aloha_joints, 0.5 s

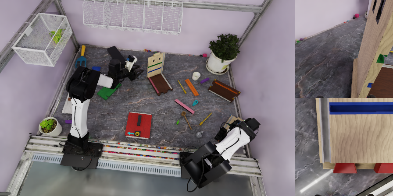R joints -52 53 31 -59 -3 -15, 101 -419 58, 14 -9 -99, -60 -80 -1, 43. L joints -15 126 66 44 36 6, 507 65 94, 59 -77 -22, -78 -62 8, 41. Camera -160 -30 888, 50 3 -87, 10 -100 2
[-0.260, 2.199, 1.147, 0.765, 0.630, 0.101, 0.46, -0.907, 0.924, 0.543, -1.034, -0.060, -0.268, 0.48]

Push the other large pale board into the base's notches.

[-0.260, 2.199, 1.147, 0.765, 0.630, 0.101, 0.47, -0.882, 0.983, 0.470, -0.855, -0.058, -0.243, 0.49]
